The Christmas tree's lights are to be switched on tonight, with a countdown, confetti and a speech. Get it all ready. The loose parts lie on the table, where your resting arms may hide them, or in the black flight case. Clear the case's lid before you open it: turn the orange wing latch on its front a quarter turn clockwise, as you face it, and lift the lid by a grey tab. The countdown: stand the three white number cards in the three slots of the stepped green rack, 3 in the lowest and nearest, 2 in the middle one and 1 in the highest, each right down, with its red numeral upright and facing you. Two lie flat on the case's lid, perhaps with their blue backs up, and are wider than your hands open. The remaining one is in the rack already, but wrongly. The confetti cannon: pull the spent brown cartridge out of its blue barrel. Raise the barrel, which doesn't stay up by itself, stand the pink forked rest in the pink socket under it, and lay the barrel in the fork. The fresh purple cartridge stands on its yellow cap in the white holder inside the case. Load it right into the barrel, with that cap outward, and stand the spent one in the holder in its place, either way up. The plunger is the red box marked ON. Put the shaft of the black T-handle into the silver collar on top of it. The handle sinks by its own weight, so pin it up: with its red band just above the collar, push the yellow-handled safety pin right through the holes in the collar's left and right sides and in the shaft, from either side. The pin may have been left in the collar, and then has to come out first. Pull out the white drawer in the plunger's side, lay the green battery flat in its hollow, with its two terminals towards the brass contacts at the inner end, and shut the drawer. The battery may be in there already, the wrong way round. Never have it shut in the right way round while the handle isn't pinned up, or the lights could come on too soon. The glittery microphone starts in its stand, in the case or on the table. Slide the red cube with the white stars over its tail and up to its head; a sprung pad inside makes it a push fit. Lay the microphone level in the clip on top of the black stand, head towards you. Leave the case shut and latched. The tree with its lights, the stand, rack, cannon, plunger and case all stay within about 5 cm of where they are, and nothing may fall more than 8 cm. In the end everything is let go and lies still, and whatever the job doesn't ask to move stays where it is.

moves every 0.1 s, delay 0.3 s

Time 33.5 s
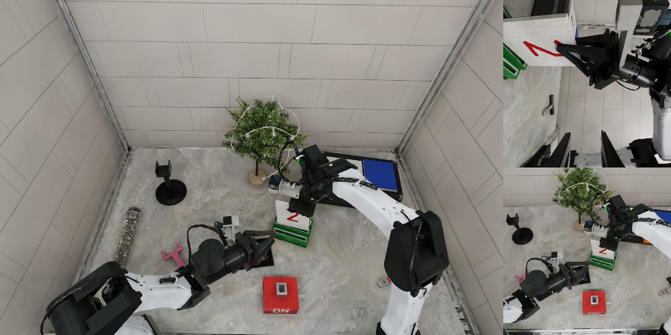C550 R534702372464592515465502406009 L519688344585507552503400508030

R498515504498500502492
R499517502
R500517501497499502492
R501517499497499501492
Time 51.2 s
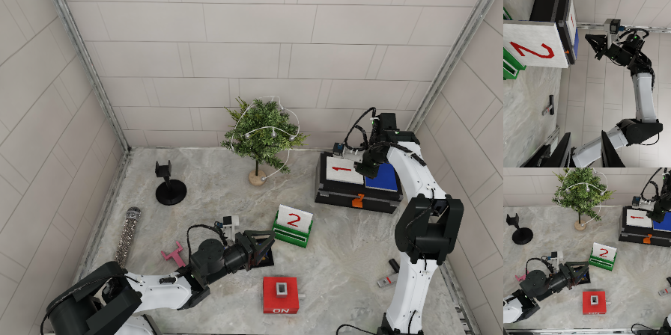C550 R597697414493590544468540414000 L519688344585507552503400508030

R550516539507496483500
R533520530504497488500
R519523522501498493500
R508519513500499496500
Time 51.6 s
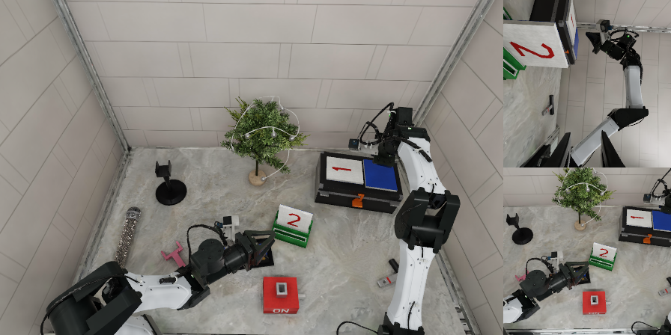C550 R617698428506584553480553418000 L519688344585507552503400508030

R503513507
R502510502
R501510501
R501510500
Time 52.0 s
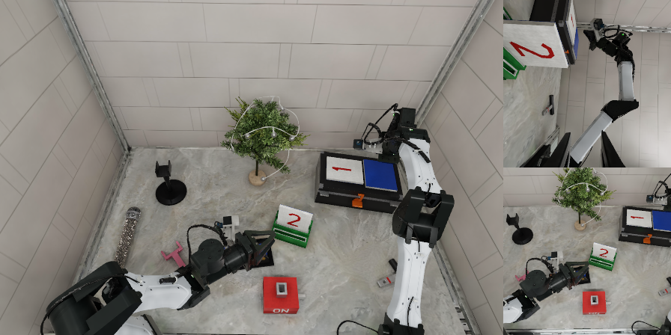C550 R621702433510583555485556419000 L519688344585507552503400508030

R501510500
R500511499
R499510499
R499509499
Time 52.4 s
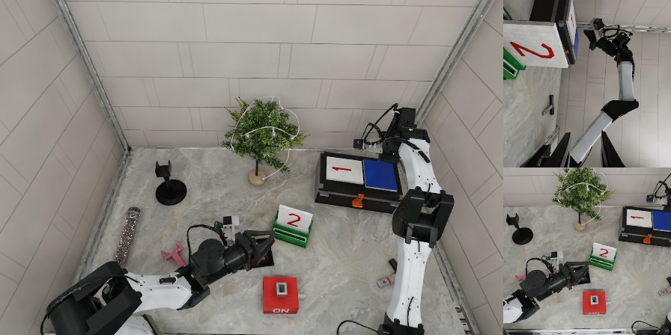C550 R622702433511582556485557419000 L519688344585507552503400508030

R499505500
R499502499
hold
hold
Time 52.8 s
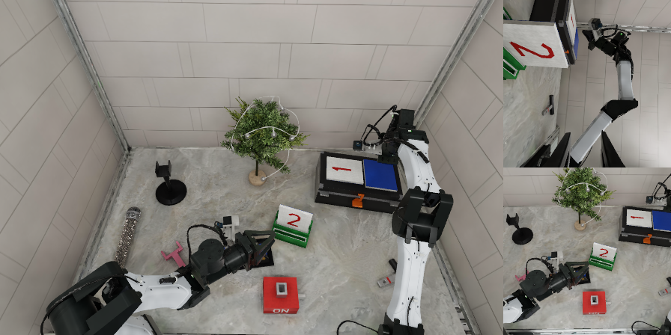C550 R622704433511583554485556418000 L519688344585507552503400508030

R500497500
R500497500
R500497500
R499497500
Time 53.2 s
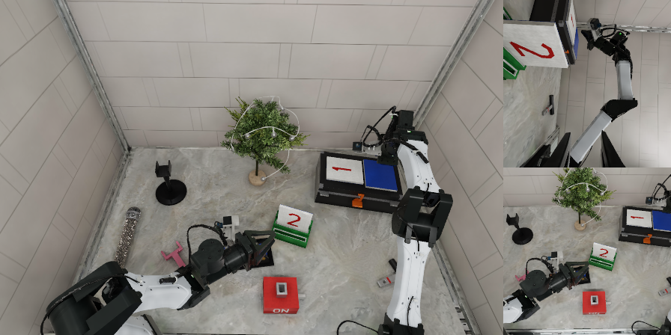C550 R622705433511584554485555418000 L519688344585507552503400508030

R500497500
R500497500
R500497500
R499502502
R499506503502499500500
R500511502
R500513501501500500500
R500501503
R500498503503500500500
R500498497
R499497491
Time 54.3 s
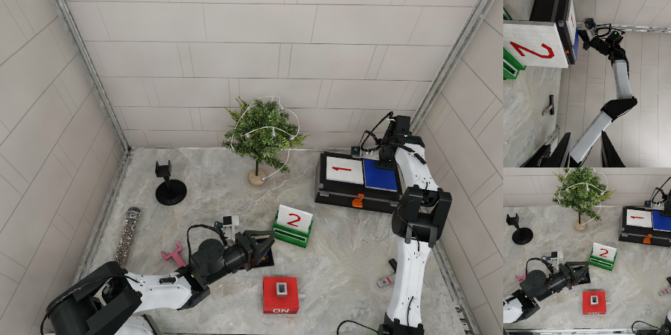C550 R622711433511584554485555418000 L519688344585507552503400508030

R497498485
R496497480
R495497476
R495497474
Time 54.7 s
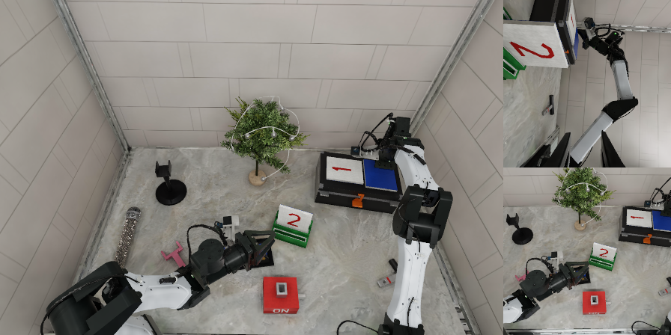C550 R622711434512582557485558420000 L519688344585507552503400508030

R495498472
R495499471
R495500470
R494502469497499501500
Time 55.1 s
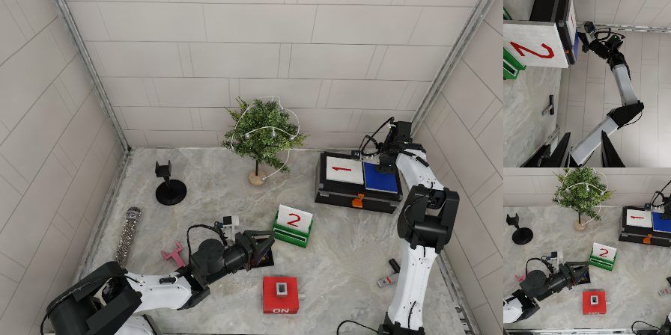C550 R621710428512581557485558420000 L519688344585507552503400508030

R495503472496499501500
R495504475496499502500
R495505477495499502500
R495506476495500502500
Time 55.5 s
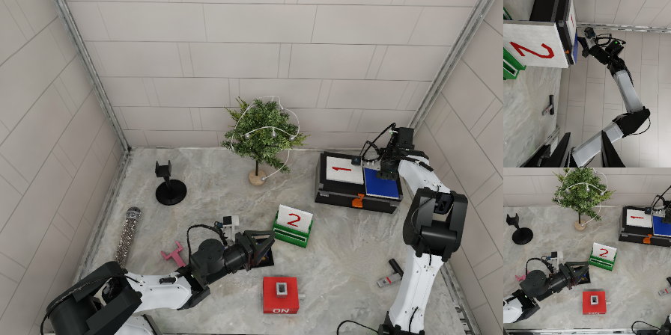C550 R620709421512581558486559421000 L519688344585507552503400508030

R495507478494500502500
R496508480493500502500
R496505485492500502500
R495501487492500502500
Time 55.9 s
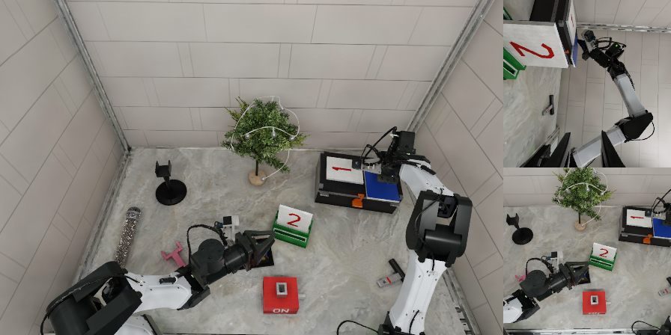C550 R619709418512580559486560421000 L519688344585507552503400508030

R495492488493500502500
R497484490494500502500
R499478491499500501500
R501471493504501500500
